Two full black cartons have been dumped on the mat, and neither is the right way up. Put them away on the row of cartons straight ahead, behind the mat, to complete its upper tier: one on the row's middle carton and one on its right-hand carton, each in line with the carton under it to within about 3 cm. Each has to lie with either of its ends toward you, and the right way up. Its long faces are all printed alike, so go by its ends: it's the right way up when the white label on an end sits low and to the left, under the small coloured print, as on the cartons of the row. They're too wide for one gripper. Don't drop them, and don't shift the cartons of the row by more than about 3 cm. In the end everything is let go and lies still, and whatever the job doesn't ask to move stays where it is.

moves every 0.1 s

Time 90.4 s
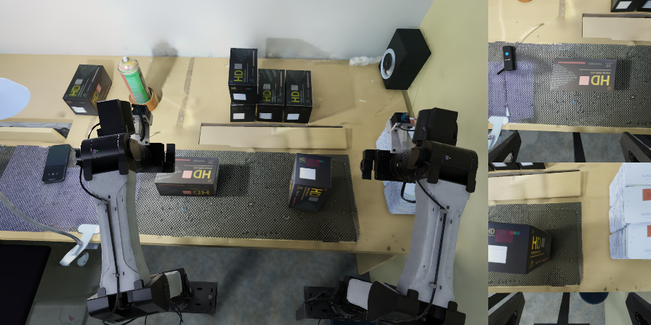C561 R578667334502589546600502492094 L439665340500588547600501498095

R499503501501499501490 L508503501500501499491
R497505502502499502490 L517505502500502497491
R494509503503498504477 L531510503501504495477
R491510504506496506482 L541512505502504493481
R488511505508495508465 L555514506504505491465
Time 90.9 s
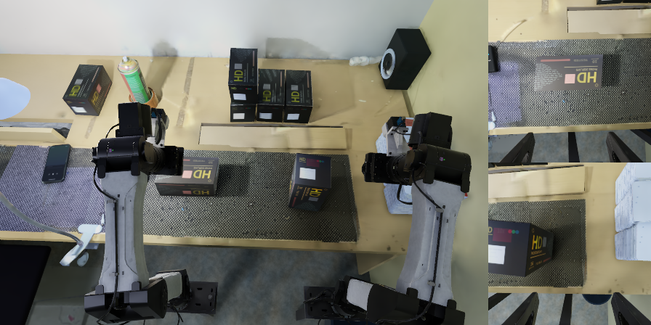C561 R577672334498589546600505493062 L449670340507589544600497491063

R486512507510494509474 L563514509505505489474
R485513510511493509463 L568515511505504488463
R484513512512493509476 L568515513506503488476
R484512513512493509468 L568515515506502487468
R484510514513493509480 L568514516506502487480
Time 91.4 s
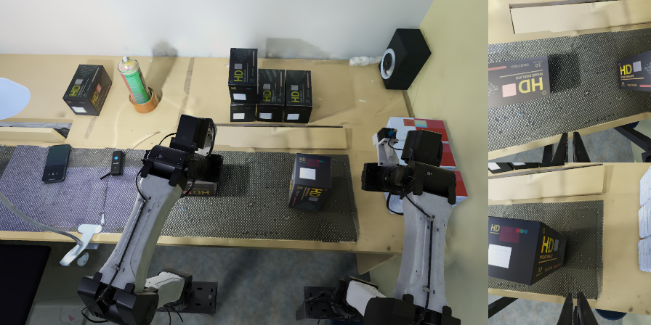C561 R573681335486585551599517499003 L478680340525587543596484477003

R484510514513493510494 L568514518506502486494
R484510514513493510500 L569516519505502487500
R484510513513492510500 L570518519504503487500
R484509513514492510500 L572517519505503486500
R484508513514493510500 L570515518505503486500
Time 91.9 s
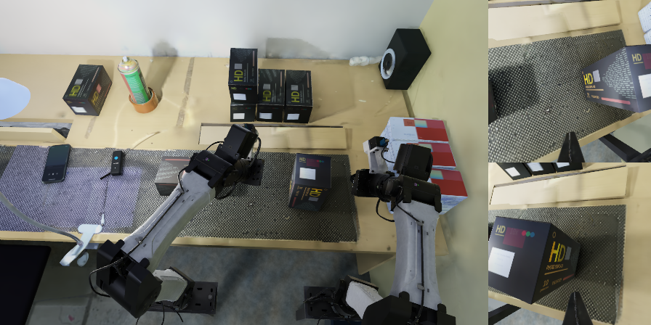C561 R568690338474578557596527506000 L503688343538583541591474468000

R485506513514493509500 L567514517505504486500
R487502512513494508500 L557509516505503487500
R489499511512494507500 L548506514504503488500
R492494509509496505500 L531501510503501491500
R494491506507497504500 L519497507503500493500
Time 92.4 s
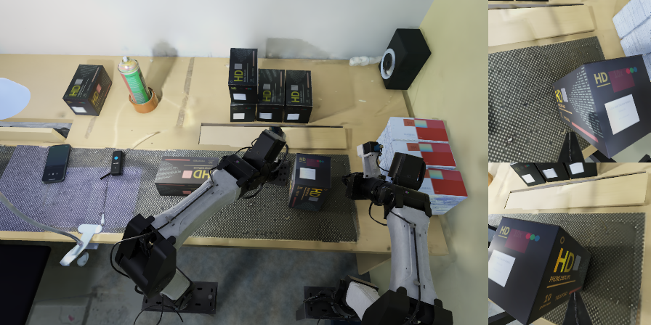C561 R564695341465570562593534515000 L523694346550576540585464462000

R496490504506498503500 L510495505502500495500
R496493502504498503500 L506497503501500497500
R497494501503499502500 L505499501
R497495500503499502500 L504499501
R497496500 L504499501
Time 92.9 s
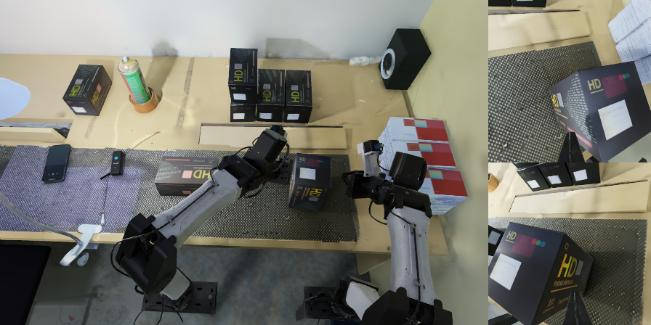C561 R564694342463567564592534517000 L525693347552575542584462462000

R498497499 L503500501
R499498500
hold
hold
hold
R502503493 L496501495
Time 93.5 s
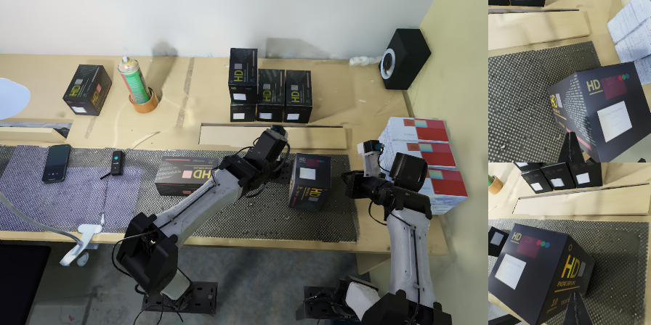C561 R563693342462566565592535518000 L525694347553574541584462462000

R504506485 L493503490
R500516487499501500500 L496513491
R494524493 L499520493501501499500
R489527504 L506519502502501498500
R488524514 L511517508503501498500
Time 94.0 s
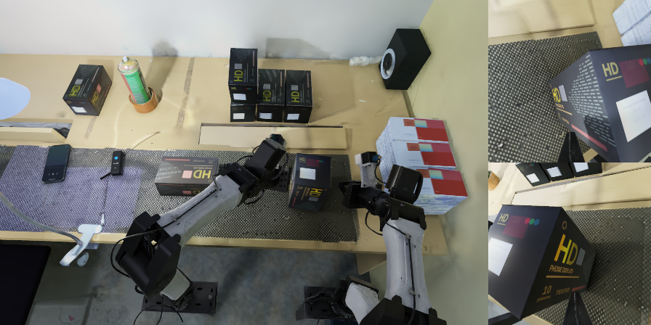C561 R562701338462566564591537516000 L525701345552575540584462461000

R487512516 L518508508503501497500
R485505513502500499500 L521505502502502497500
R482499507502498501500 L524495496502504495500
R481497503501496504500 L527486495502506492500
R480493500502493505500 L528477497503506489500
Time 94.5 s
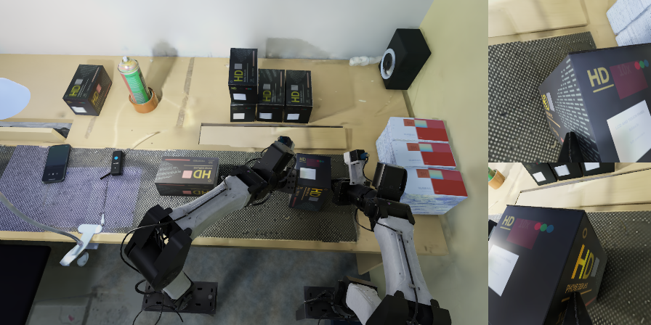C561 R556703341459565564590538519000 L531704345555574539582461459000

R474489498504489507500 L535469496505508485500
R474488498505483507500 L534465497505502484500
R474487499506478508500 L532462499506496484500
R475488498505472509500 L531461499506488483500
R475490496503467511500 L531460498506482482500
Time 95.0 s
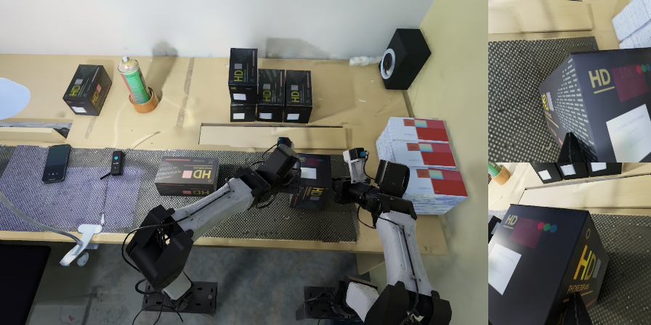C561 R557703343454564561588538527000 L532704345550574545586460469000

R474490495502464513500 L530461497505477482500
R473491493501462514500 L530460496504474481500
R471488494500463515500 L530459498504474480500
R471486496499465516500 L531458500503475480500
R466481509499469516500 L527455514503481481500
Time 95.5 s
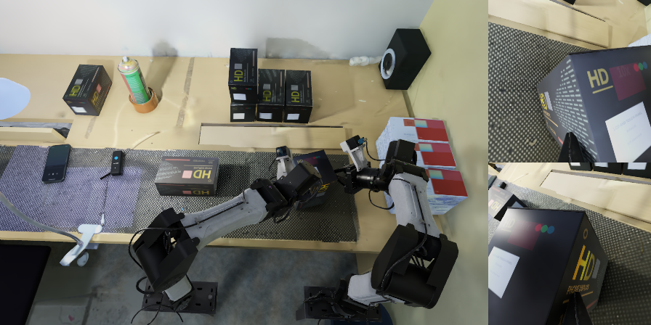C561 R558703349435563543574539555000 L534703341534574558591458499000

R460477521498473517500 L522452527503486482500
R452477531498479517500 L514451544505495483500
R445479535498483517500 L508453556507501484500
R441489532496486518500 L504461563509505485500
R441497532494488518500 L504466566511507486500
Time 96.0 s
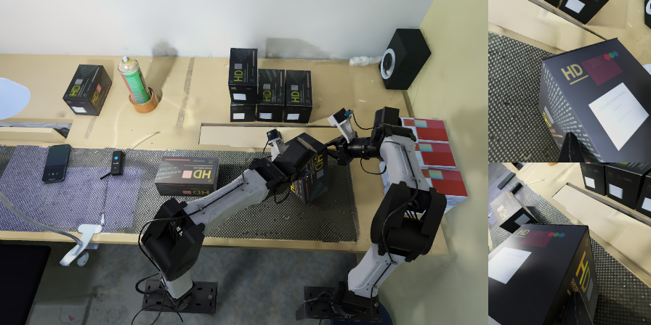C561 R551699369426558535561536570000 L529700356530576557588455513000

R441508530493488518500 L508475564512509486500
R443516530493488517500 L513480564513510485500
R445526525493488516500 L518486560514511484500
R445533521492488516500 L522491558515512484500
R449538511491488515500 L528493549515513484500
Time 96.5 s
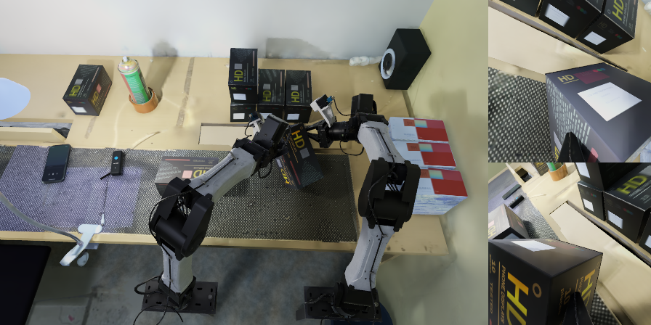C561 R541707389419549533553536577000 L519709378529575559587454516000

R451542503489488514500 L532494541514514484500
R454540492488488513500 L536492531513514484500
R455536487487488513500 L537487526513514484500
R457524481487488511500 L537478520514513485500
R459516477486489510500 L536472515513512486500
